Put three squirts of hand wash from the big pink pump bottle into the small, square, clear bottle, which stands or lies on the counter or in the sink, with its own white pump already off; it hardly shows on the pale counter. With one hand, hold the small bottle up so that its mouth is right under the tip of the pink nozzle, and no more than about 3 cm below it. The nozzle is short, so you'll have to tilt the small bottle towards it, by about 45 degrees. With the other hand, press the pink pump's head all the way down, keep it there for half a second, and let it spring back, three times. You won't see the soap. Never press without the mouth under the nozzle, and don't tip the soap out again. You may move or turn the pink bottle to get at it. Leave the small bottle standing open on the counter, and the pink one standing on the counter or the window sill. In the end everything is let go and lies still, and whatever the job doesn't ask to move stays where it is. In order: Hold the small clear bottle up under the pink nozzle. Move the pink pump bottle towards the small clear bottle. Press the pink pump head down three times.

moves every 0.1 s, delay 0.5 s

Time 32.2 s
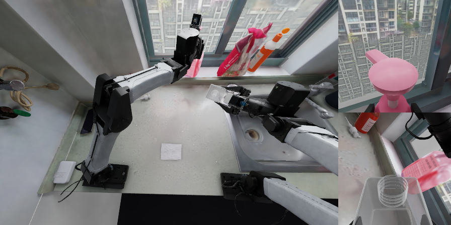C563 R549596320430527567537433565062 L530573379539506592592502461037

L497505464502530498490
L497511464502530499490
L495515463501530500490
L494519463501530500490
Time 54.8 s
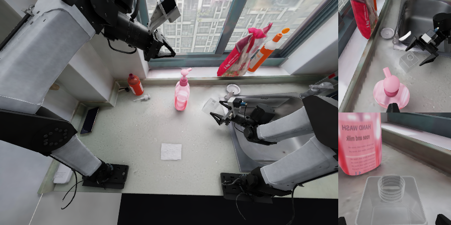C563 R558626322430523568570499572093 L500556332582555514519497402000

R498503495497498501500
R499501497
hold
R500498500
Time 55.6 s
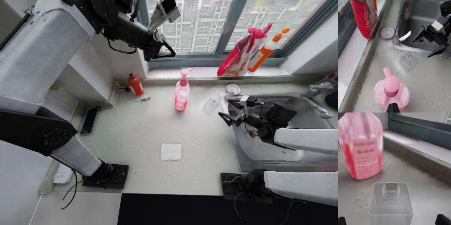C563 R564617317430523568569499572093 L500556332582555514519497402000

R500497502
R500498502
hold
hold
hold
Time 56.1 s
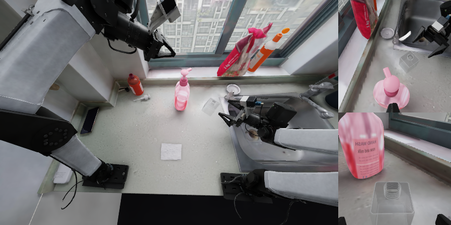C563 R563617316430523567569499572093 L500556332582555514519497402000

hold
hold
hold
hold
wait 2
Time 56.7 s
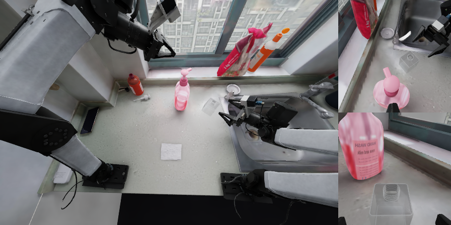C563 R564616317430523568569498572093 L500556332582555514519497402000

hold
hold
hold
hold
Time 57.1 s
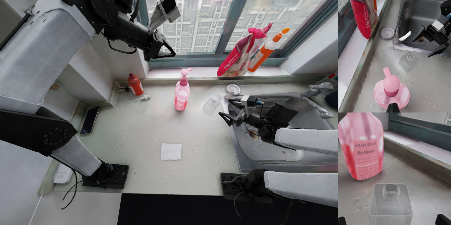C563 R564616317430523568569498572093 L500556332582555514519497402000

hold
hold
hold
hold
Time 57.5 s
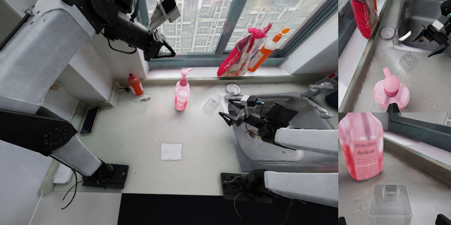C563 R564616317430522568569498572093 L500556332582555514519497402000

done
